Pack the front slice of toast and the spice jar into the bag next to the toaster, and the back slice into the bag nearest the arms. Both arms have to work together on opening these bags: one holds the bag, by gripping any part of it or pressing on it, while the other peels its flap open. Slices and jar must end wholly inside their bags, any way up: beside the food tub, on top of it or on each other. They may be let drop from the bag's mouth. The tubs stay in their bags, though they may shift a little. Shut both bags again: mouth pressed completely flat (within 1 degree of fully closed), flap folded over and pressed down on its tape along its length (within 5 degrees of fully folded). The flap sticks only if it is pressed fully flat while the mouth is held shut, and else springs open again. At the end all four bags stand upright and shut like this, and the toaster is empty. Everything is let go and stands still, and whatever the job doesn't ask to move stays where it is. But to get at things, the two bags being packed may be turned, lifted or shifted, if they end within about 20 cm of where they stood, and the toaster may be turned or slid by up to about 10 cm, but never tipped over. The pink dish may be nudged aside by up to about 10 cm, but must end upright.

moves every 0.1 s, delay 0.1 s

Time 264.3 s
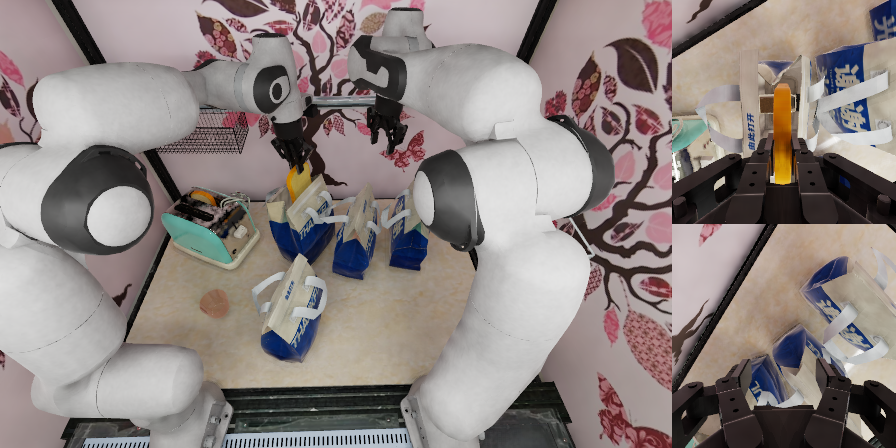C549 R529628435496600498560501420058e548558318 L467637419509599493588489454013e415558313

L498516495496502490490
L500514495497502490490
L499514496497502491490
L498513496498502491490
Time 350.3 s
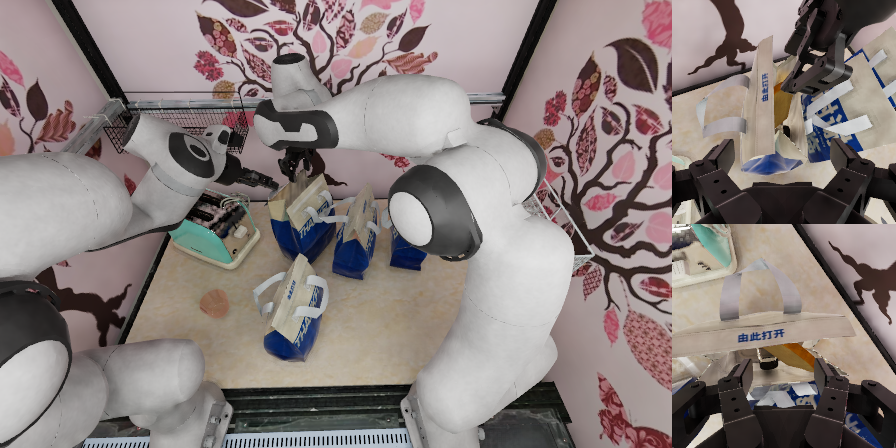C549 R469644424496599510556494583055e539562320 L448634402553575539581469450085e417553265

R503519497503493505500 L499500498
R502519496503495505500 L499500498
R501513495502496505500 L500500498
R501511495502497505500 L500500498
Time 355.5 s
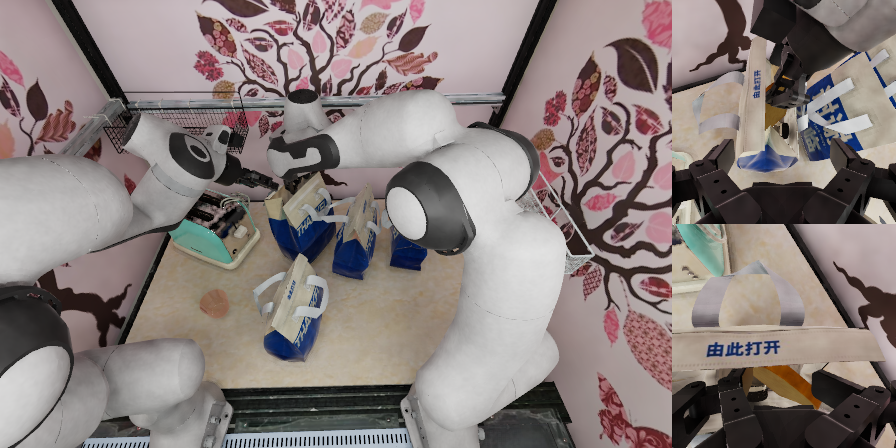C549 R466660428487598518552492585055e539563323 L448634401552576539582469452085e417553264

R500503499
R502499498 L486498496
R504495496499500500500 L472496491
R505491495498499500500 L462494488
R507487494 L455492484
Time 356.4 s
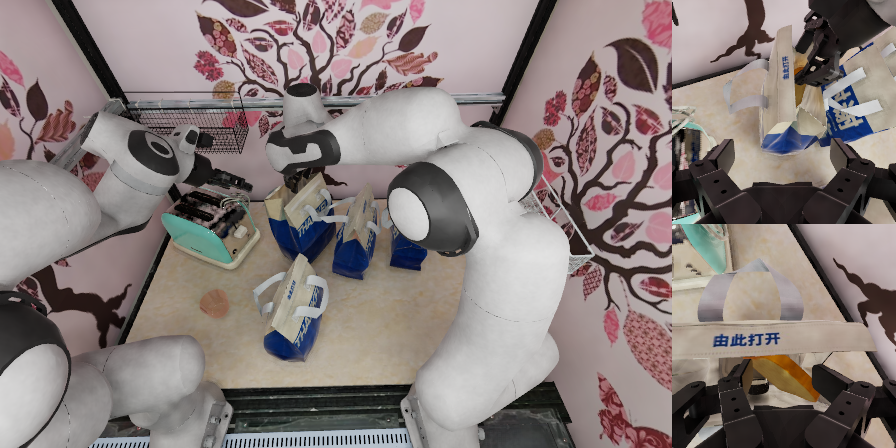C549 R468655427489598516552492585055e539562322 L429632396551577539582469452085e417554259

R508480491498498501500 L460493481
R507481491498498501500 L458493481
R506481491 L457493481
R505482490 L460493482
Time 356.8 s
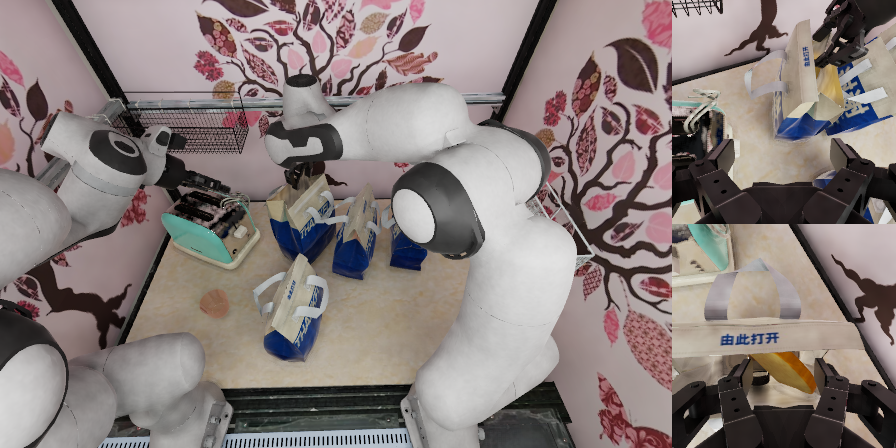C549 R469651426490599514552493585055e540561320 L416630392551577539582469452085e418555256

R504484491498502500500 L461493483
R504487491497505500500 L466494485
R503490492497508500500 L470494487
R502492493497508499500 L475493490
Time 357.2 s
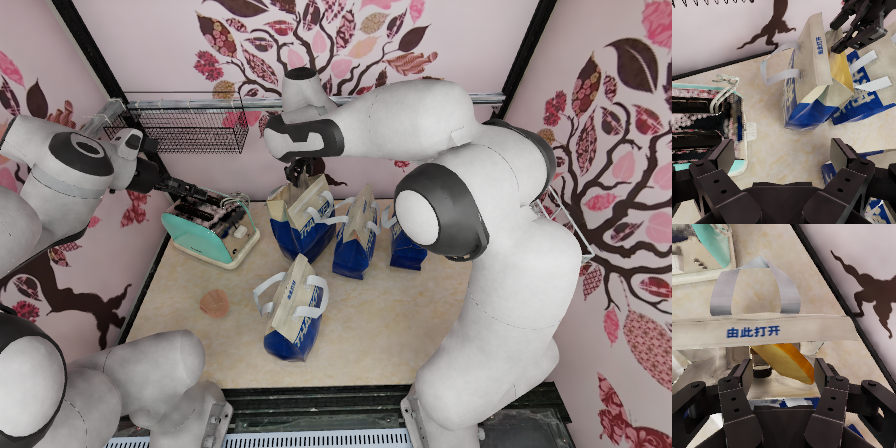C549 R470648425492599513554494584055e541561319 L406629387551577539583469453085e418556254

R501493494498507499500 L481493493
R501493494497513498500 L489494496
R502493495496518496500 L495495498
R502494496495523495500 L499496499
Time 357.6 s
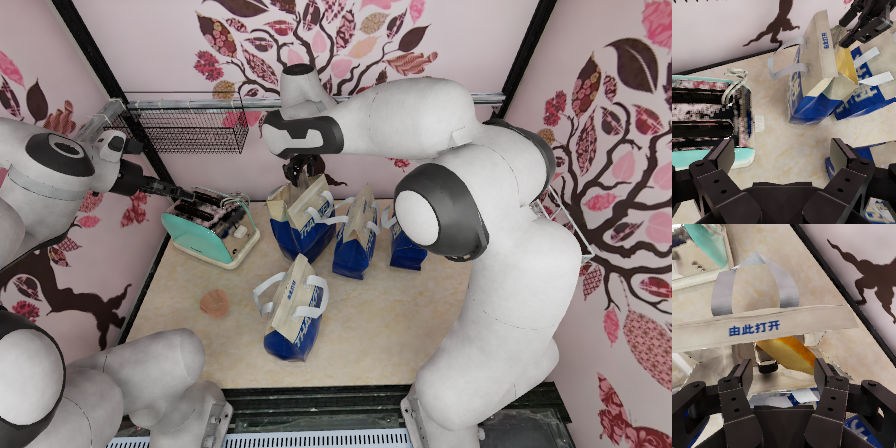C549 R471647422495599509564496576055e540561320 L400628385551577539583469453085e418556254

R502495498495525494500 L500497499
R501497500495526494500 L499497500
R501498501495526493500 L499497500
R500499501495526493500 L499497500
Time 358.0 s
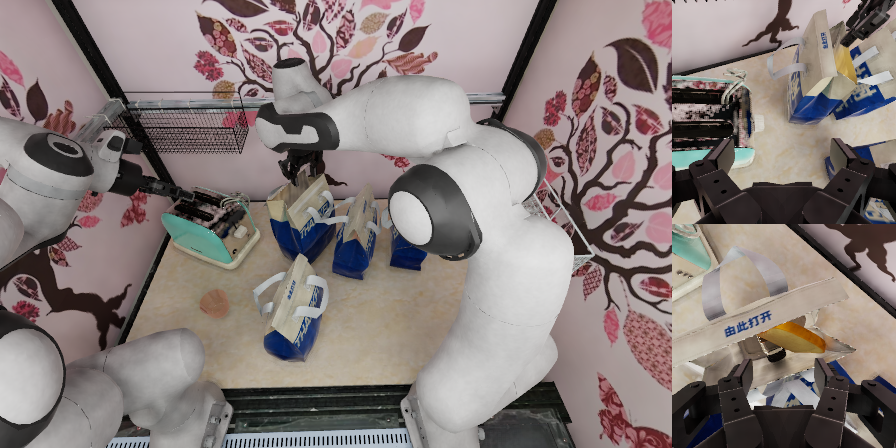C549 R472646421502600504580496560055e539562321 L400628385551577539582469452085e418556254

R500499501495526493500 L499497500
R499499502495526494500 L499498500
R499498502495526494500
R499498502495526494500
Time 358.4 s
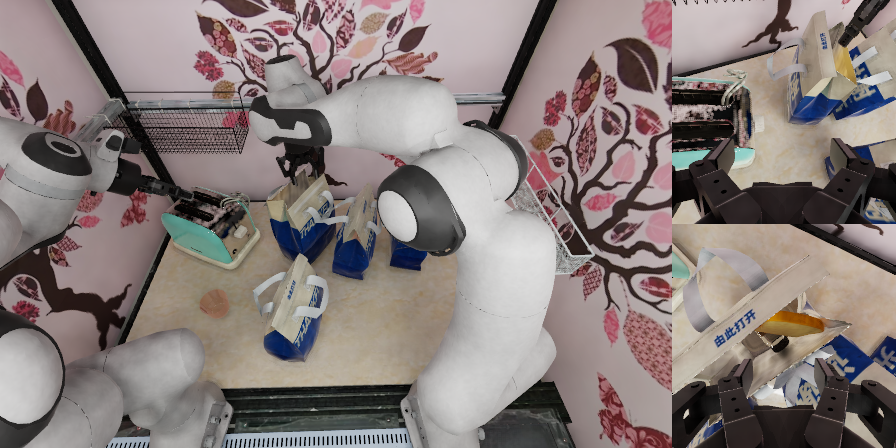C549 R473646420509599496594493534055e535565325 L399627385551576539582469452085e418556254

R498498501495526494500
R497498500495526494500
R496498499494526495500
R494498499494526495500
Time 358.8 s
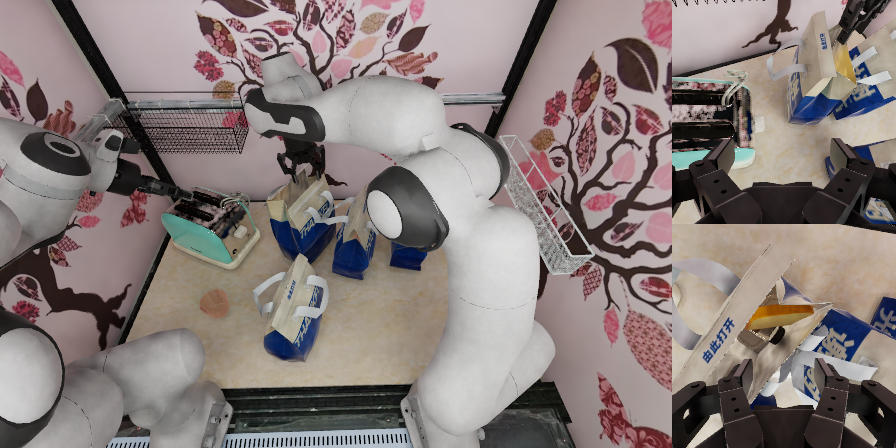C549 R475645420515598488599485508055e532569329 L399627385551576539582469452085e418556254

R493498499493526496500
R492499499493526497500
R492499499493526497500
R492499498494526497500
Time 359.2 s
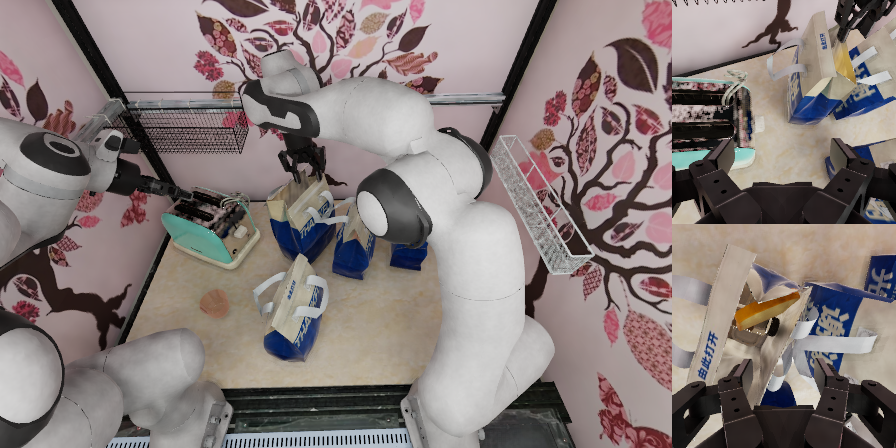C549 R476645419517596478596479483055e530574334 L399627385552576539582469452085e417556254

R492498498494526497500
R492498498494527497500
R492497498494527497500
R491497499495519499500
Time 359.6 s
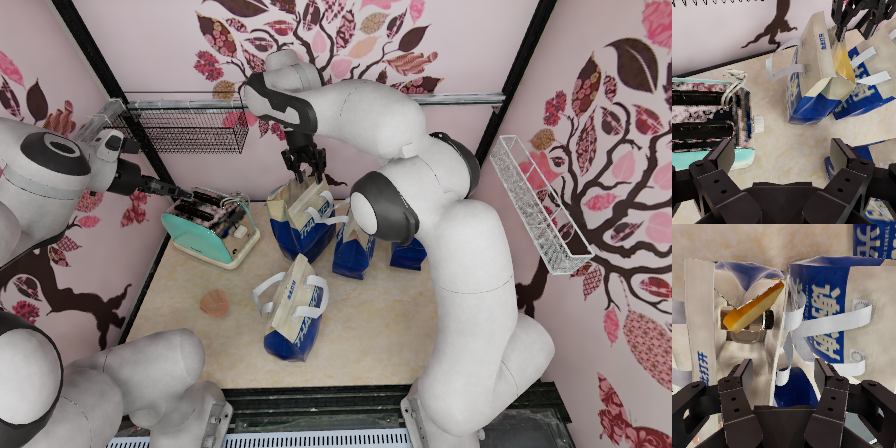C549 R476645418516593468586471459055e528578338 L400627385552576539582469451085e417556254

R491497500497511501500
R491497500498505502500
R492497500498502503500
R492496499499501503500
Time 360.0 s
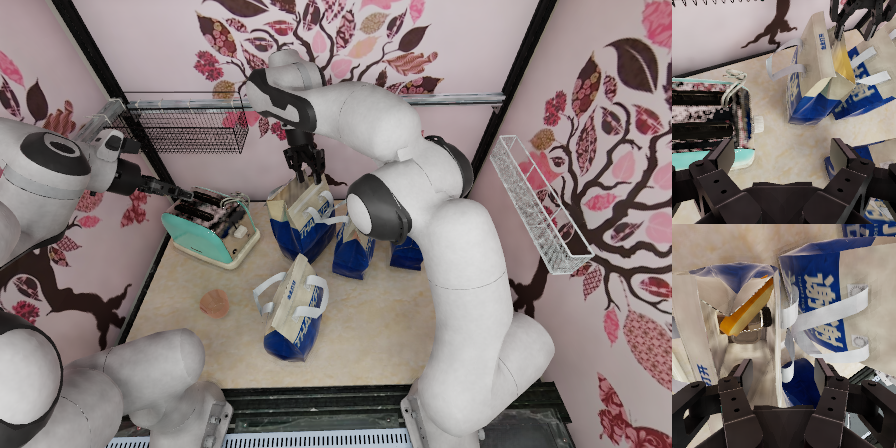C549 R476646418515593465582469452055e527581340 L400627385552576539582469451085e417556254

R492497499499501503500
R493497498499501503500
R493497498499501503500
R493497498499501503500
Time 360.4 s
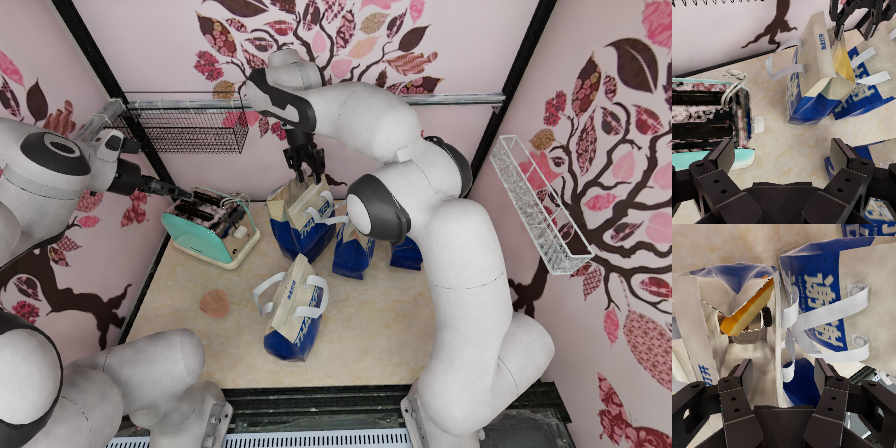C549 R476646418515593465582469452055e527581340 L400627385552576539582469451085e417556254

R493497498499500503500
R493497498499500503500
R493497498499500503500
R493497498499500503500
R493497498499500503500
R493497498499500503500
R494497499499500503500
R496498499
hold
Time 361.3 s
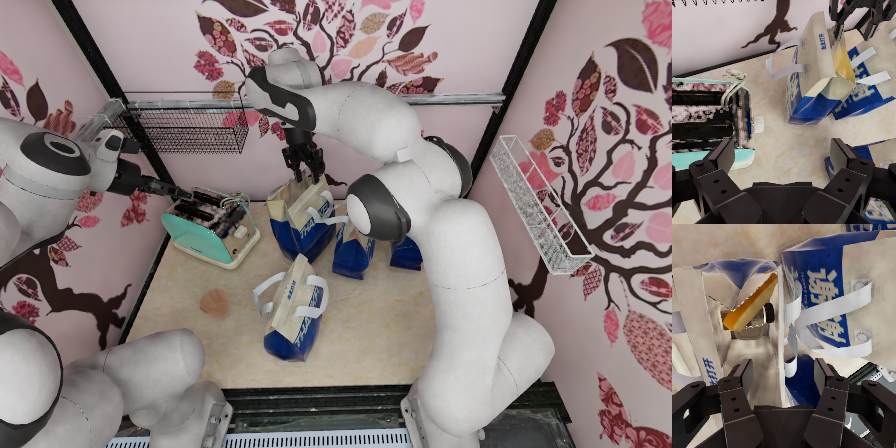C549 R474645418513593465582470451055e527581340 L400627385552576539582469451085e417556254

hold
hold
hold
R500508498499500500471
R501515495500499500471
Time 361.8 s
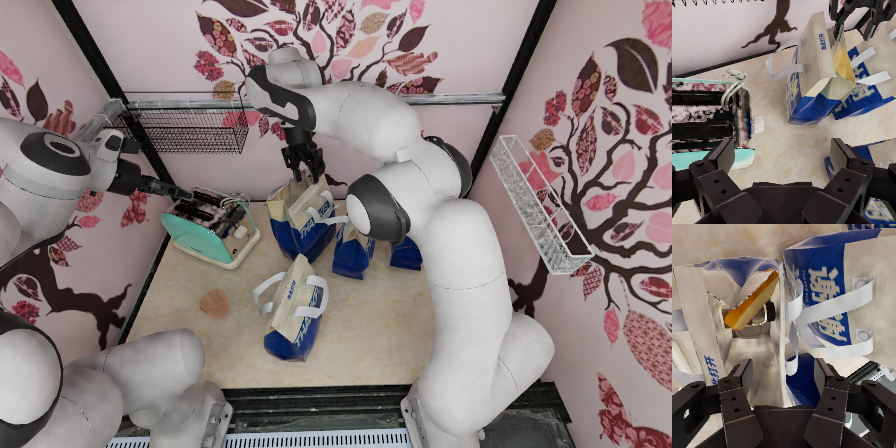C549 R474645418512593464582470451054e527581340 L400627385552576539582469451085e417556254

R502521493500499500474
R502523492500499501483
R502518494501500501492
R503515493
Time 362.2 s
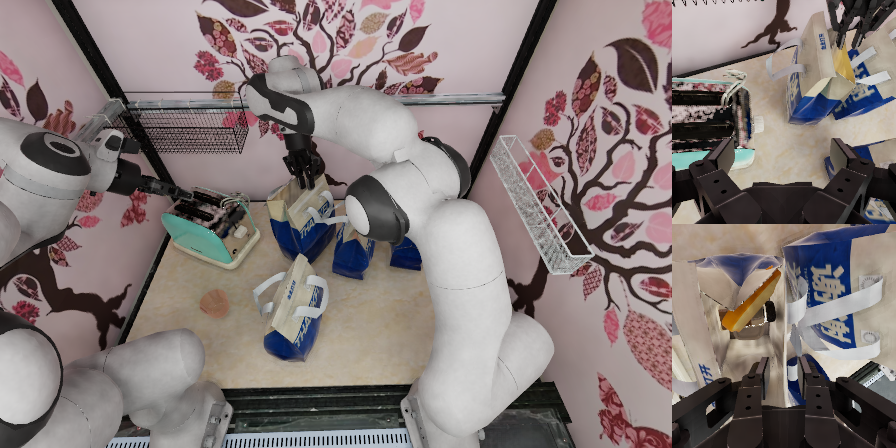C549 R474650417513592463582469452026e526582340 L400627385552576539582469451085e417556254

R504511493
R504509492
R504505493
R504505492
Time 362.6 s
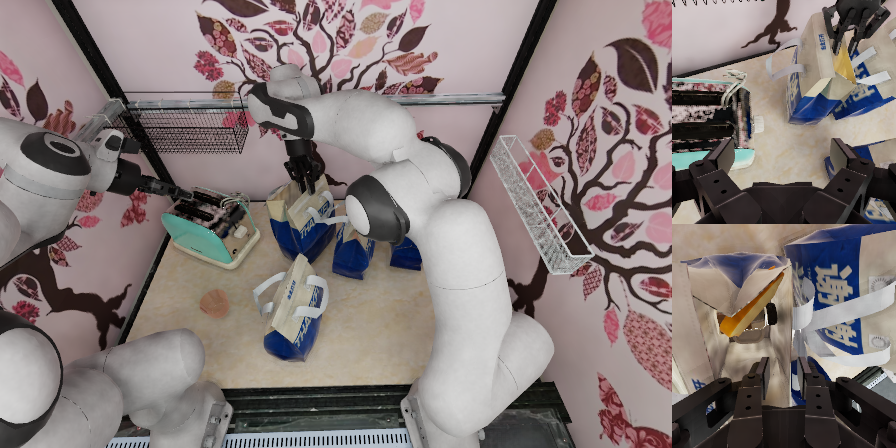C549 R474654416513592463582468451026e527581340 L400627385552576539582469451085e417556254

R503505492
R503507491
R503506491
R503504492
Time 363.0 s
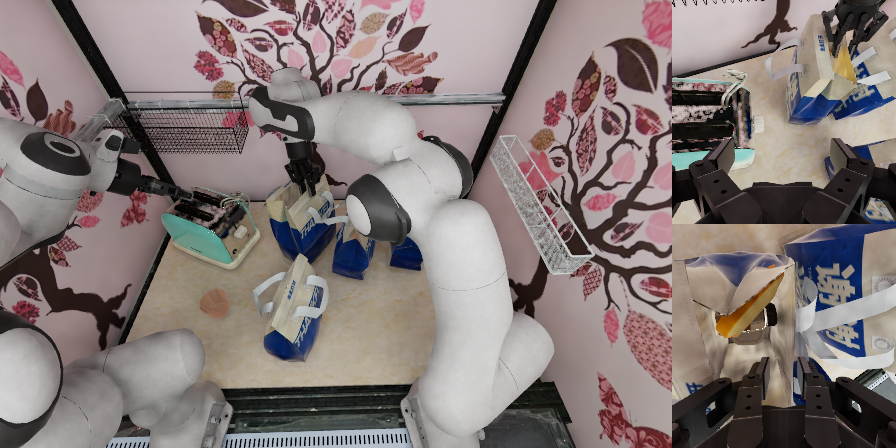C549 R474656415513592463581469451026e527580339 L400627385552576539582469451085e417556254

R503501493
R503500494
R503499494
R503500493
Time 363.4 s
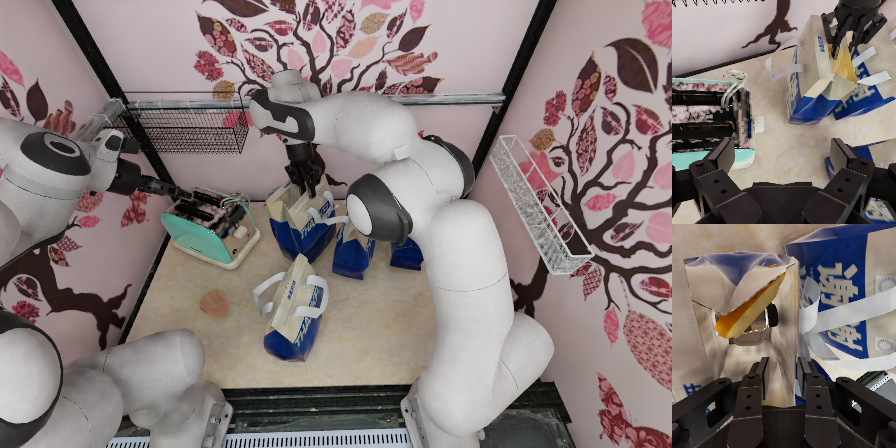C549 R474656415512592464582470451026e527580338 L400627385552576539582469451085e417556254

R504502493
R503504493
R503505493
R503505494
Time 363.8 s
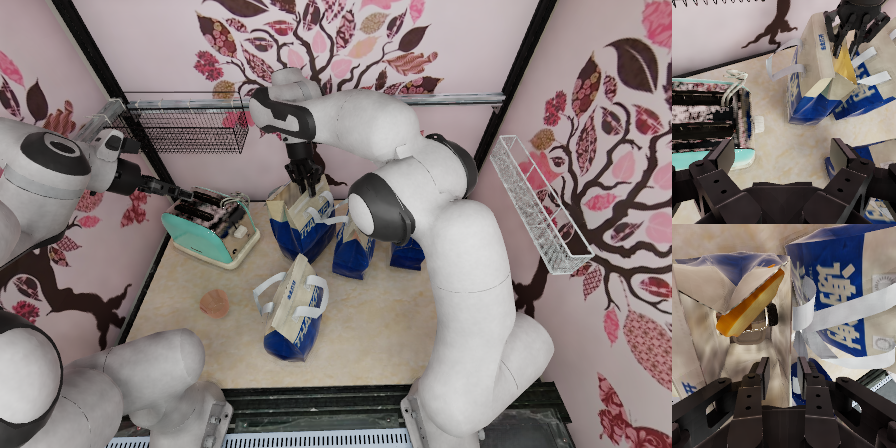C549 R474655415512593464582470451026e528579338 L400627385552576539582469451085e417556254

R503504494
R503504494
R503504494
R503504494
R503504494
R503504494
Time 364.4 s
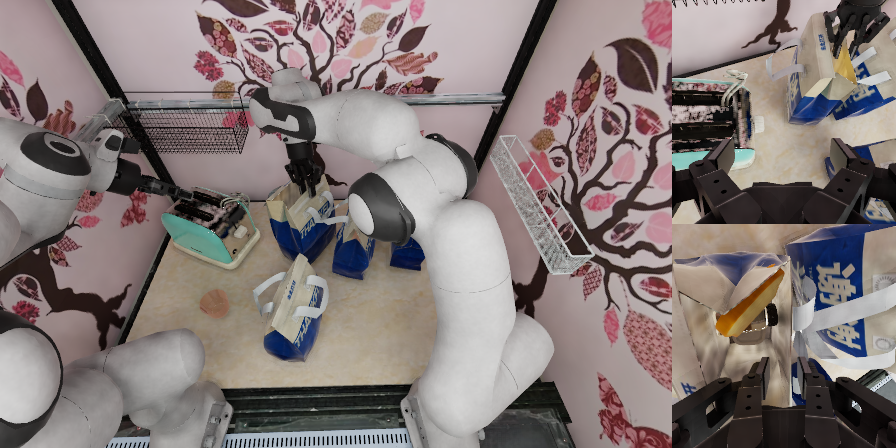C549 R474656415512593464582470451026e528578337 L400627385552576539582469451085e417556254

R503504494
R502503495
R501501497
hold
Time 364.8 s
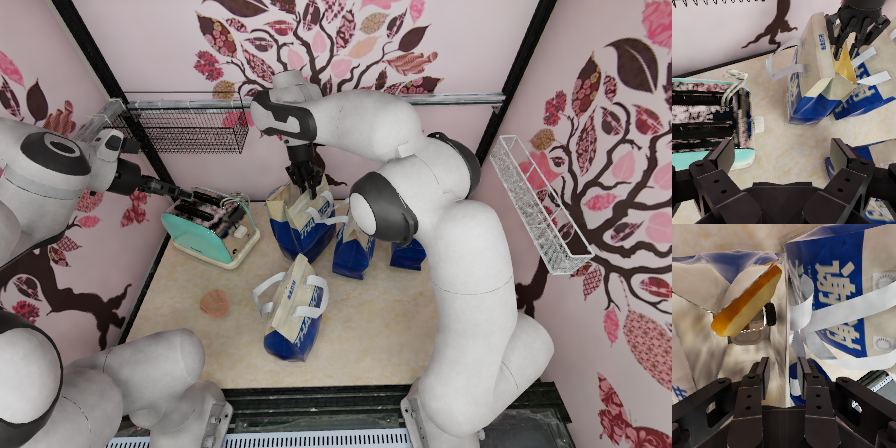C549 R475656414512593464582470451026e528577337 L399627385552576539582469451085e417556254

hold
hold
hold
hold
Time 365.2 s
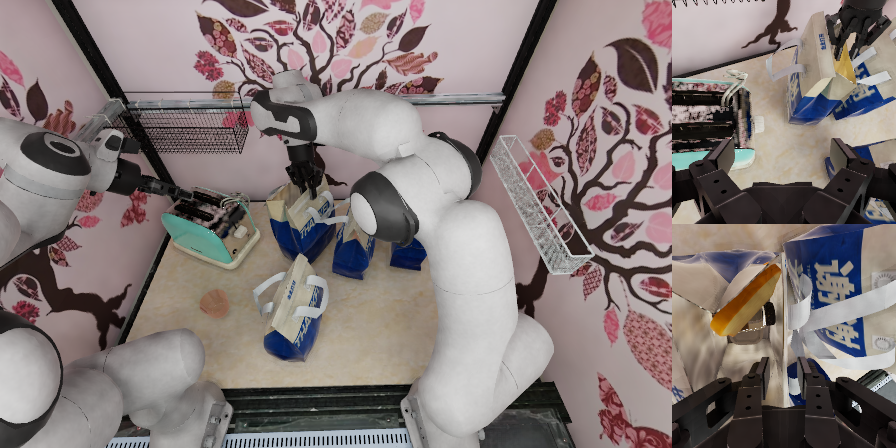C549 R475656414512593464582470451026e528577336 L399627385552576539582469451085e417556254

hold
hold
hold
R500500500500500500474
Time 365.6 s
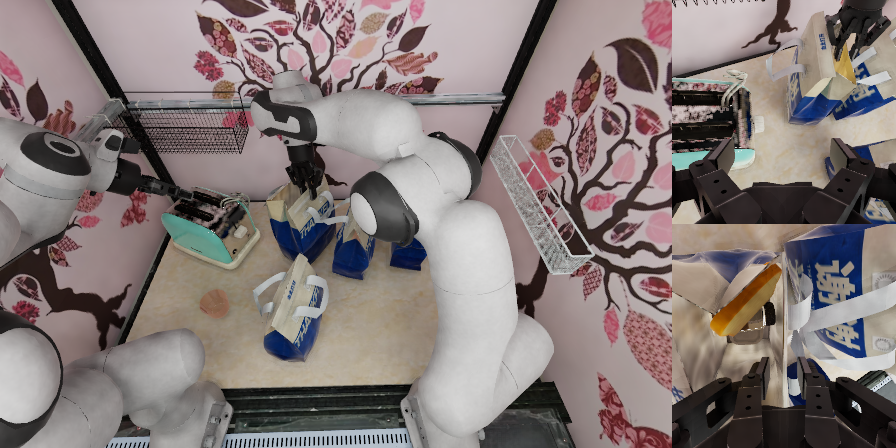C549 R475656414512593464582470451026e528577336 L399627385552576539582469451085e417556254

R500500500500500500474
R500500500500500500477
R500500500500500500486
R500500500500500500495
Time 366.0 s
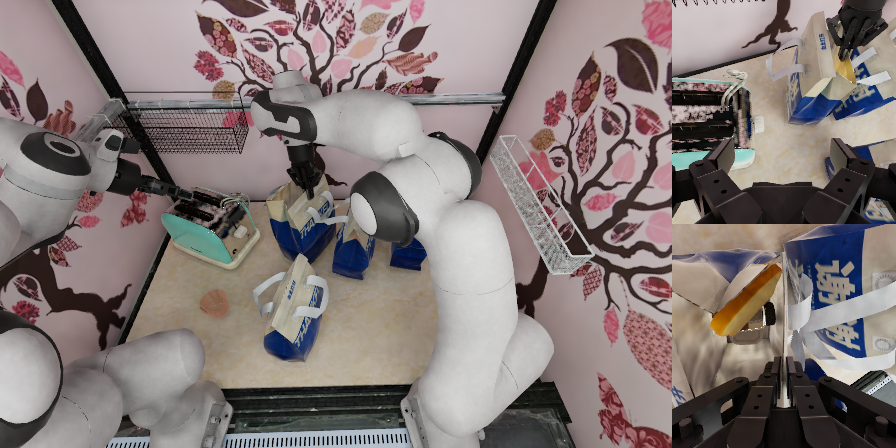C549 R475656413512593464582470451003e528577336 L399627385552576539582469451085e417556254

R500502501
R500502501
R500502501
hold
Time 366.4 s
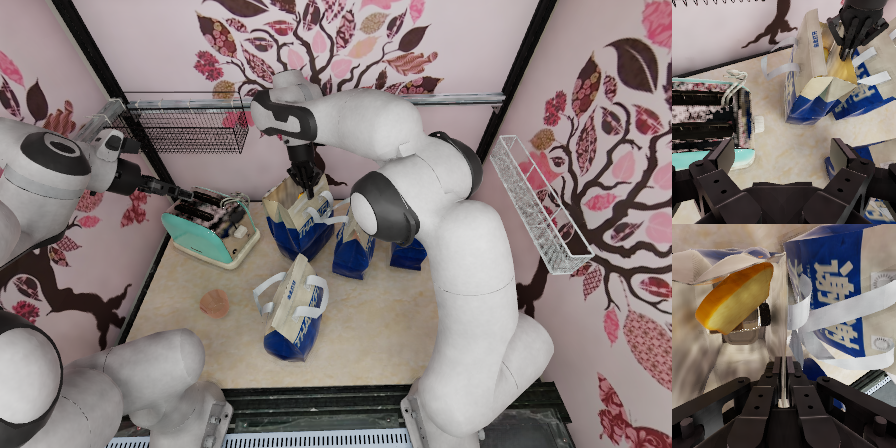C549 R475656413512593464582470451003e528576336 L400627385552576539582469451085e417556254

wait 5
R495498493503500498497
R490494485507500496497
R486492477510500493497
R483489471513500491497
R482489467514501490497
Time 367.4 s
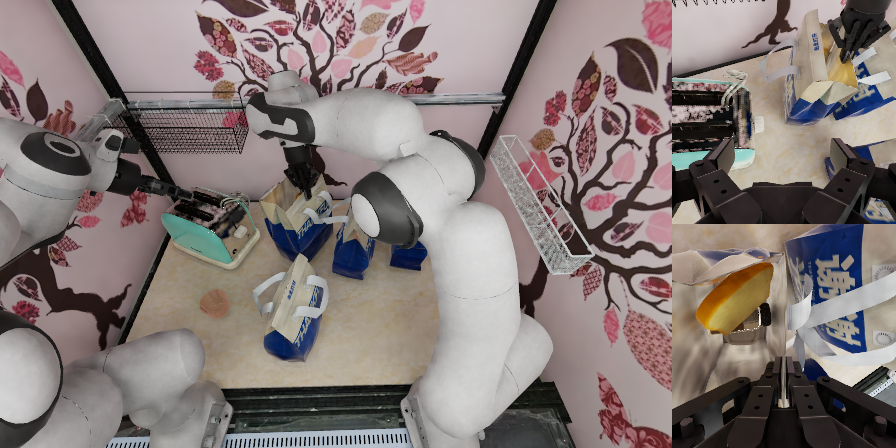C549 R472655410515594470582471451003e528573332 L400627385552576539582469451085e417556254

R484490466515502490497
R487492467515502490497
R490494468515502490497
R491496469514503490497
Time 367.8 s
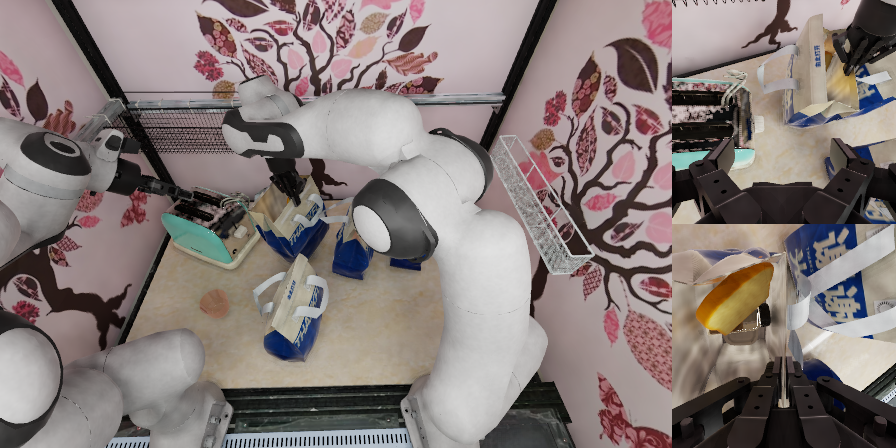C549 R466652402522596481581472448003e527568324 L400627385552576539582469451085e417556254

R491497469514503491497
R491499470515503491497
R490500470515503490497
R490502470515503490497
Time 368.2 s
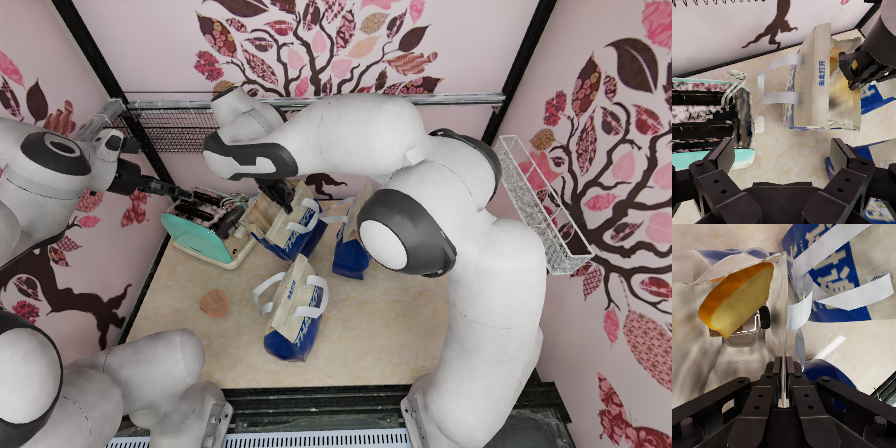C549 R460651392529595495579473444003e528564316 L400627385552576539582469451085e417556254

R490503471515503490497
R495503480511503493497
R497504483510503494497
R498505486510503494497
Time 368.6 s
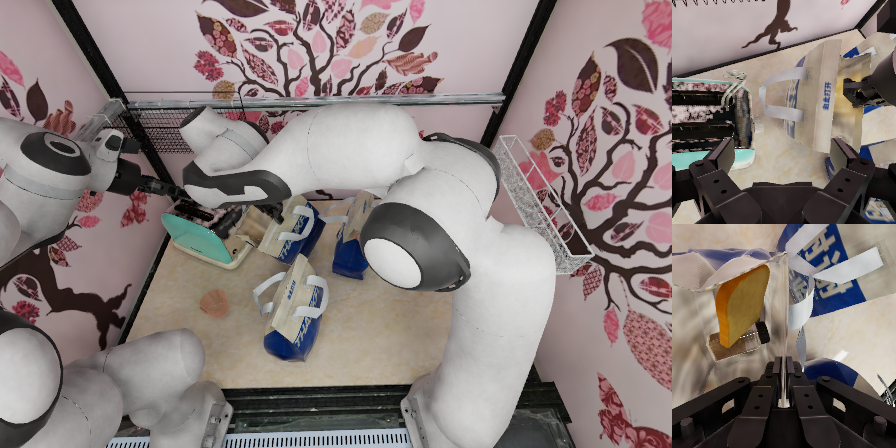C549 R456651384535593504577474442003e527563312 L400627385552576539582469451085e417556254

R498505487510503494497
R499505490508503495497
R500505492508503495497
R501505494507503496497
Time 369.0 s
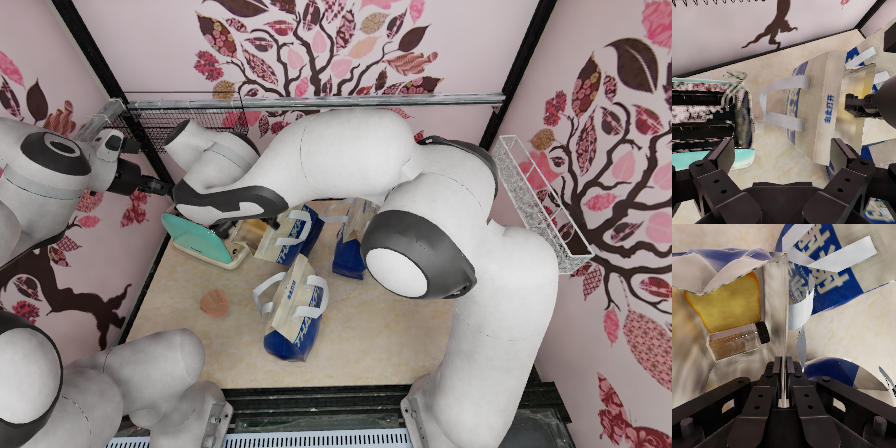C549 R454652380539592510576475440003e526562309 L400627385552576539582469451085e417556254

R501505494507503496497
R501505494507503496497
R500506494507503496497
R500506494507503496497
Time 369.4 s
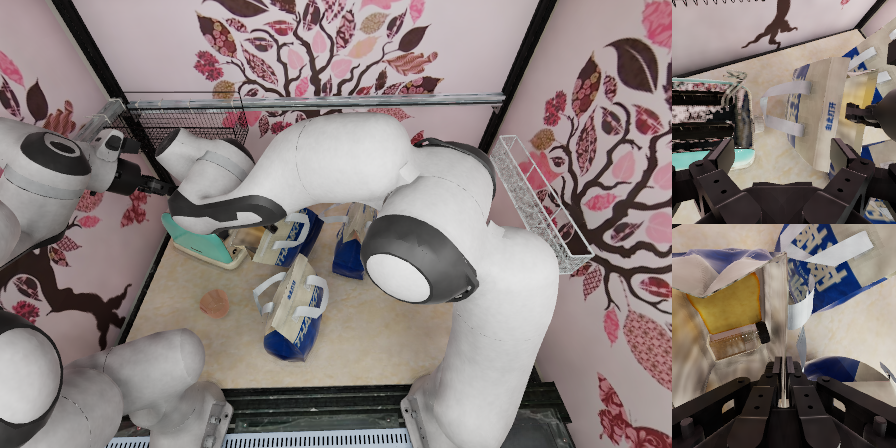C549 R453653378540590514576476439003e526562308 L400627385552576539582469451085e417556254

R501505496506503496497
R503505498505503497497
R504504501504504497497
R505504502503504498497
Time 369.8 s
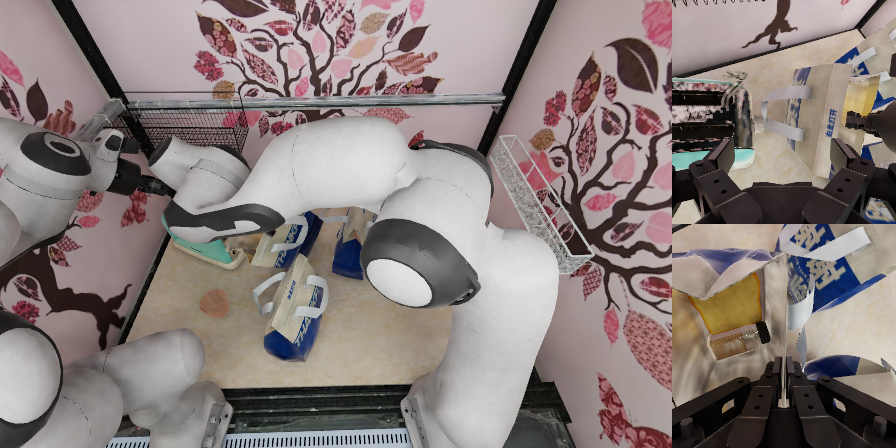C549 R452653376542589517576476439003e525562307 L400627385552576539582469451085e417556254

R505504502503504498497
R505504502503503498497
R505504502503503498497
R505504502503503498497
R505504502503503498497
R510501513498504500497
R516498523493504502497
R522496534489504504497
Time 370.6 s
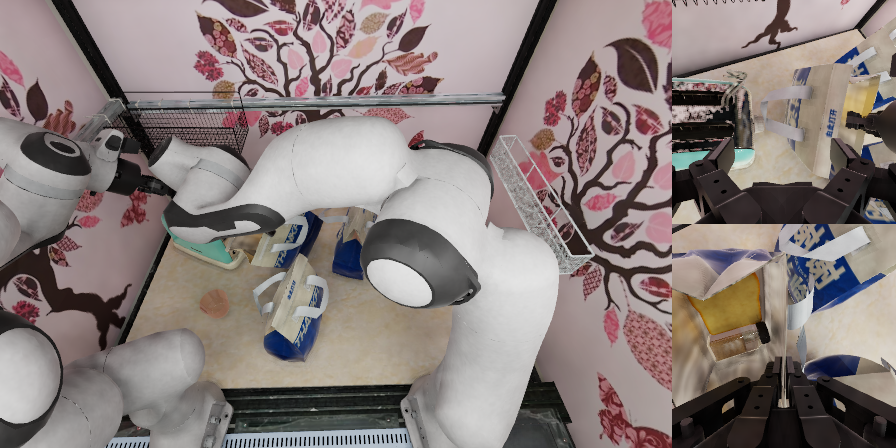C549 R452653377541590515575476439003e526562308 L400627385552576539582469451085e417556254

R525495541485504506497
R526497544484504506497
R524498543484503506497
R520500542483502506497
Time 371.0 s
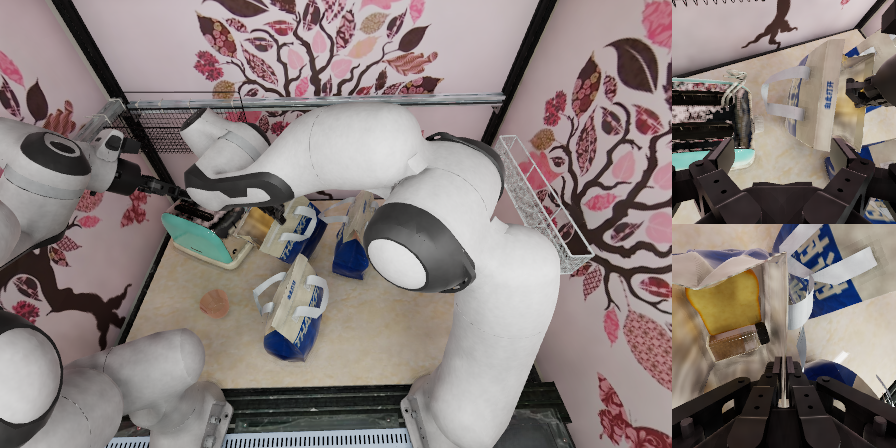C549 R460651388534594501576473441003e528563313 L400627385552576539582469451085e417556254

R518502540483502505497
R517504540482502505497
R516505540482502505497
R515507539482501504497
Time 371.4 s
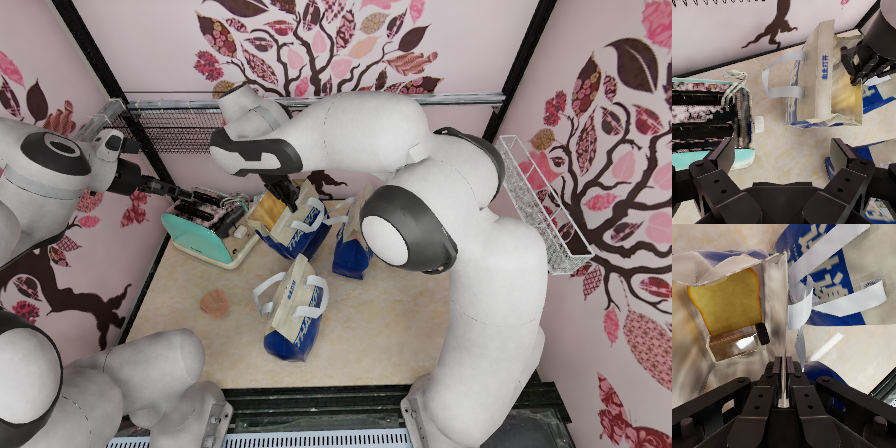C549 R466652398526596485578471444003e529566321 L400627385552576539582469451085e417556254

R513508535484501504497
R509507529487500503497
R506507524488500502497
R504506520490500501497
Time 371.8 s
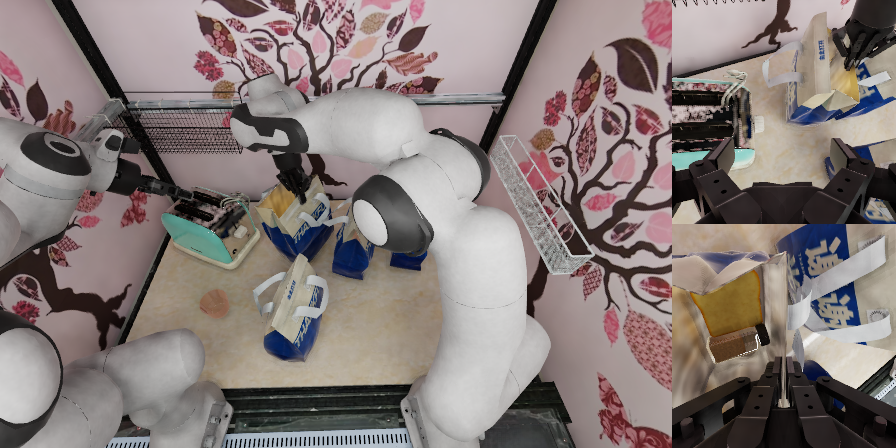C549 R471654407520594473579468448003e528572330 L400627385552576539582469451085e417556254

R503505517491500500497
R502504514493500500497
R502504512493500500497
R502504511494500500497
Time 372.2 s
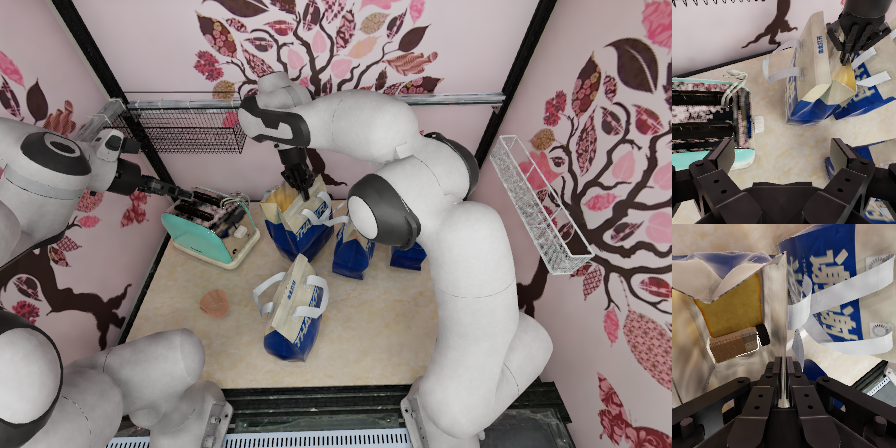C549 R472655411518593467580467450003e527577335 L400627385552576539582469451085e417556254

R502504511494500500497
R502504511494500500497
R502504510494500500497
R501503507495500500497
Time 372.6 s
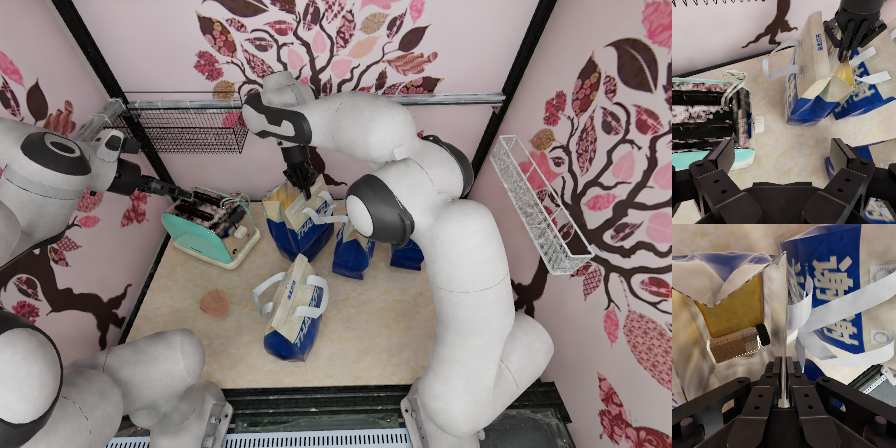C549 R473656413517592464581466452003e526580338 L400627385552576539582469451085e417556254

R500501505497500499497
R500502504497500499497
R500501503
R501501503
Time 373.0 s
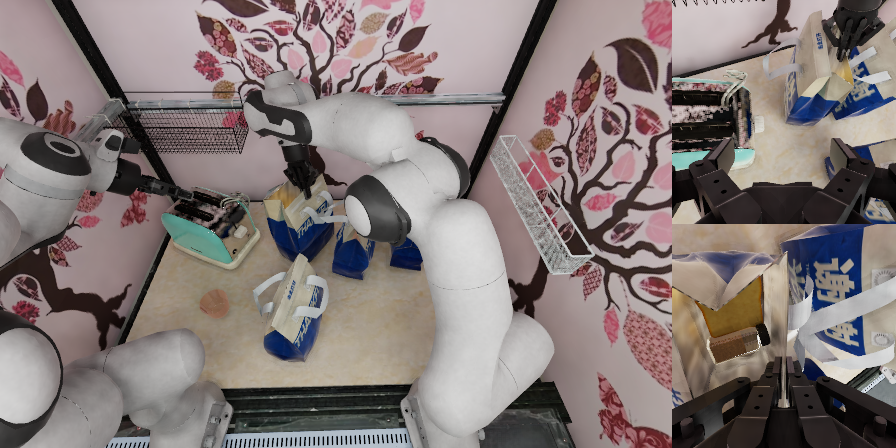C549 R473656414517591463581466452003e526581339 L400627385552576539582469451085e417556254

R501501503
R501501503
R501501503
R501501503
R501501503
R501501503
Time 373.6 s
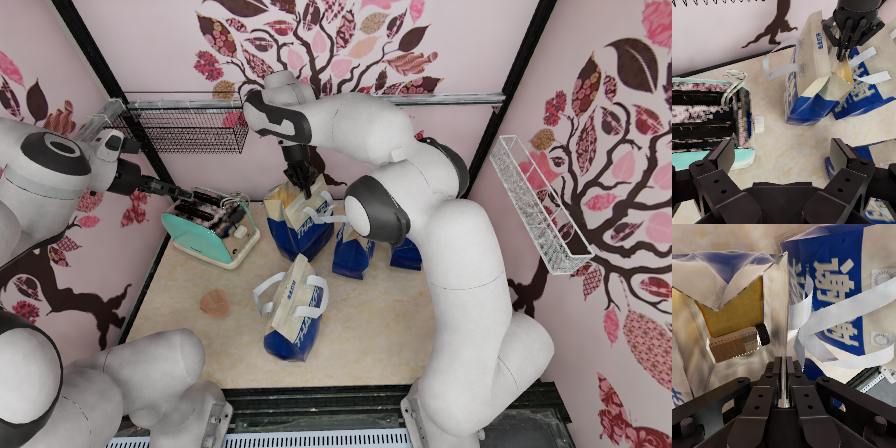C549 R473656414517591462581465452003e526582339 L400627385552576539582469451085e417556254

R501501503
R501501503
R501501502
R501501502
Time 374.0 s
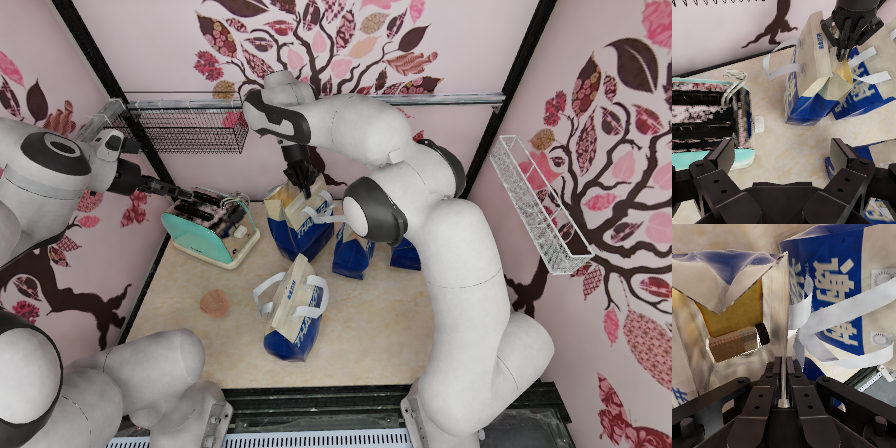C549 R473656414518591462581464453003e525583340 L400627385552576539582469451085e417556254

R501501502
R501501502499500500521 L514502505
R501501502499500500521 L528505510
R501501502499500500519 L541506515
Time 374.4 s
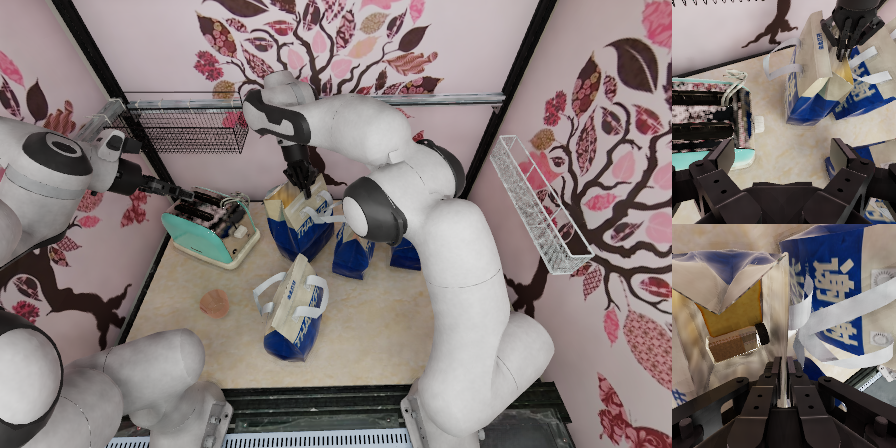C549 R473657414518590461581464453014e525583341 L402628386551577539582470452085e417556254

R500498502500501500510 L536505513
R498491504504500503500 L537505514
R497486505508500506500 L536505516
R496483506512500508500 L541506518
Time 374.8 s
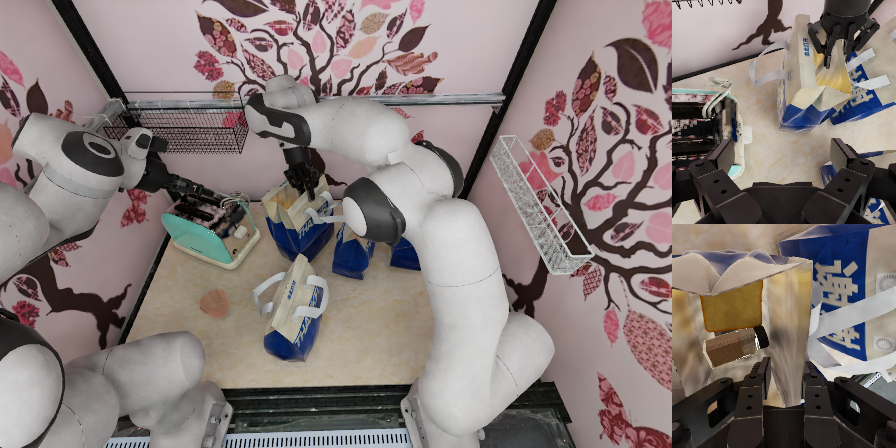C549 R473659415518590461581464453024e525584341 L412629389550578538582471451085e417556254

R499483501511500507500 L533506515
R501481497511500508500 L535506516
R502481495512500508500 L536506517
R502482495513500509500 L541507520
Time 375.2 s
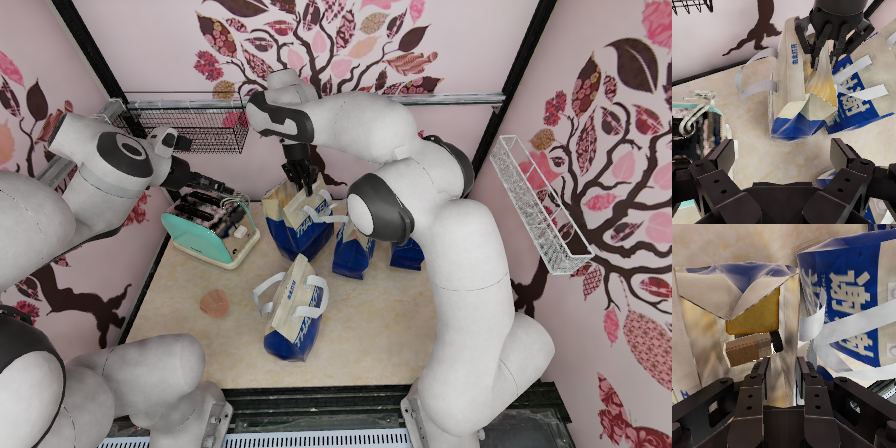C549 R471656419510595472583476450024e528578337 L424632394550577539582471451085e417555257

R504484492510500507500 L534505517
R505481490511500508500 L536505518
R504478490512500509500 L537504521
R504474490513500510500 L542505523
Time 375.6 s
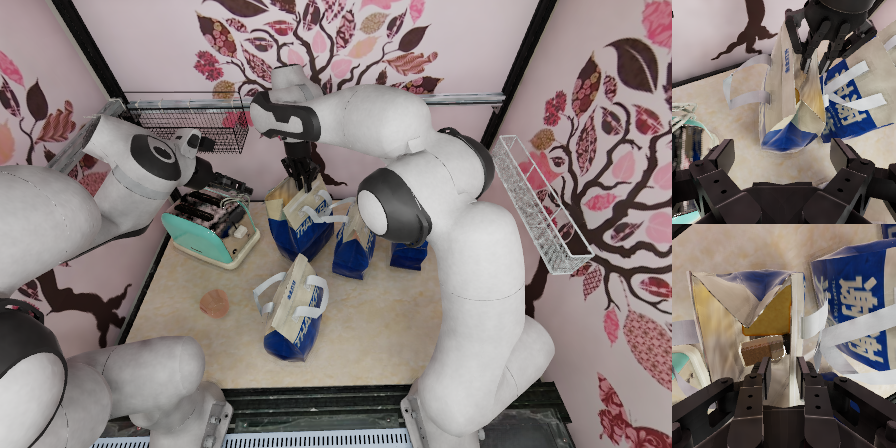C549 R471653420505598480584486448024e531572332 L433634396550578539582471451085e417554259

R505477488510500507500 L534503520
R504475486511500508500 L533508520
R501476486511499508500 L530510520
R499477486511499508500 L529512520500499497500
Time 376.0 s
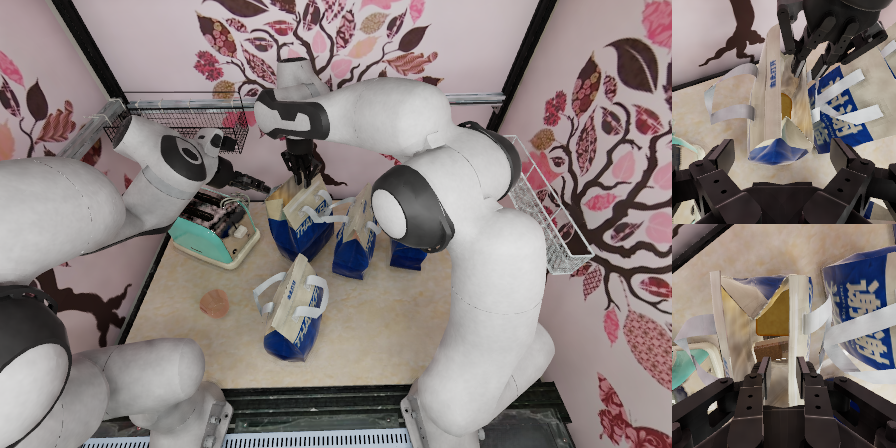C549 R470647420496600491585499448024e536565325 L444637401550578539583472451085e417553265

R500478486510499507500 L528512518
R501482487508500506500 L521508516
R499484487508500506500 L513503513
R497485487508500506500 L507499511500499497500
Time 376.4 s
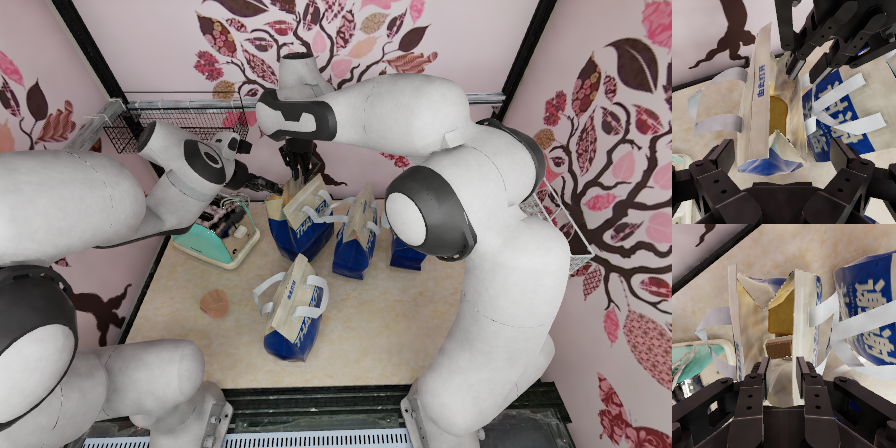C549 R469643419491600499585507448024e539561319 L451641403550578539583471451085e417552269

R496485487508500506500 L504497509500499497500
R496486487507500505500 L503496508
R496486488507500505500 L503496507
R496486488507500505500 L503497507
